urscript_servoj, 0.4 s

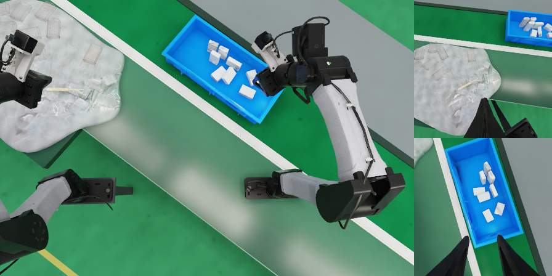R joints 6 79 72 -59 -12 -27, 310 -233 194, 36 27 -89, 60 -80 0, 50. L joints 19 65 70 -67 28 41, 265 324 241, 53 -30 -79, -48 -88 2, 0. Camera -4 -5 849, 20 -10 -97, -2 -100 10
servoj([0.1118, 1.3727, 1.2551, -1.0295, -0.2177, -0.4787]) # right
rq_move(117) # right
servoj([0.3367, 1.1389, 1.2150, -1.1671, 0.4950, 0.7206]) # left
rq_move(255) # left

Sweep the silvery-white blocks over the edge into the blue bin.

servoj([0.1098, 1.3739, 1.2458, -1.0262, -0.2119, -0.4790]) # right
rq_move(116) # right
